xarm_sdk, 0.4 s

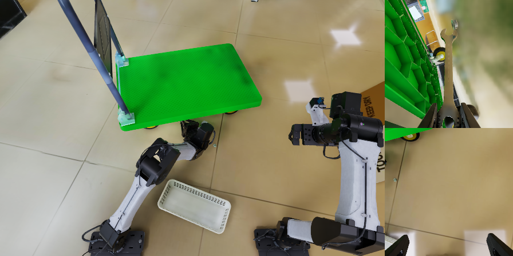R 280 -358 307, 45 1 -89, -3 -100 -3, 95. L 528 66 56, 86 48 -17, -29 17 -94, 30. Camera -98 38 931, 56 -2 -83, -2 -100 1
right.set_servo_cartesian([279.8, -358.4, 307.1, -178.4, -27.0, -2.2])
right.set_gripper_position(850)
left.set_servo_cartesian([527.6, 66.2, 55.6, -100.5, 16.5, -64.1])
left.set_gripper_position(266)

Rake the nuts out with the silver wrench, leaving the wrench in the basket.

right.set_servo_cartesian([279.7, -358.4, 307.2, -178.4, -27.0, -2.2])
left.set_servo_cartesian([532.0, 66.7, 56.1, -100.5, 15.8, -64.1])
left.set_gripper_position(0)
